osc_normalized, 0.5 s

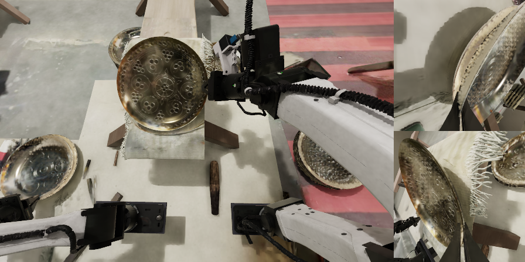R 342 -18 309, 43 62 -66, 33 -79 -52, 5. L 44 593 54, 48 11 -87, 85 18 49, 3. Camera 57 -2 708, 36 2 -93, 1 -100 -1

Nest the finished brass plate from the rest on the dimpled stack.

[-0.157, -0.366, 0.495, 0.278, -0.039, -0.146, 1.00, 0.250, -0.167, 0.702, 0.084, -0.217, -0.214, 1.00]
